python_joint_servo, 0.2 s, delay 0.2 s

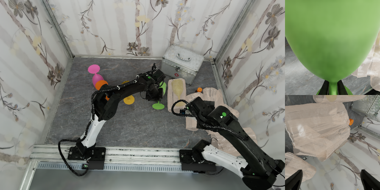R joints 41 46 59 -85 41 -46, 164 -305 235, 58 -35 -73, 78 -2 63, 89. L joints -47 128 107 -49 15 -45, 317 -92 80, 2 -40 -92, -9 -91 40, 14. Camera -190 9 951, 53 0 -85, 2 -100 1
right.servo_j([0.717, 0.799, 1.027, -1.482, 0.714, -0.810])
right.gripper.move(0.089)
left.servo_j([-0.827, 2.228, 1.862, -0.855, 0.265, -0.787])
left.gripper.move(0.014)

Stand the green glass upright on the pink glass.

right.servo_j([0.724, 0.810, 1.032, -1.524, 0.737, -0.794])
right.gripper.move(0.090)
left.servo_j([-0.813, 2.214, 1.879, -0.864, 0.276, -0.767])
left.gripper.move(0.000)
